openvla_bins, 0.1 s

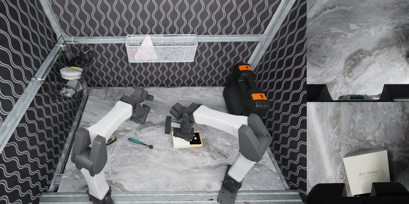R 190 204 869, -9 65 76, 13 -75 65, 8. L -71 119 879, 18 30 94, 91 30 -27, 27. Camera 874, -1 -64 -77

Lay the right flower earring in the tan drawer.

133 128 132 128 130 130 0 128 128 128 128 128 128 98
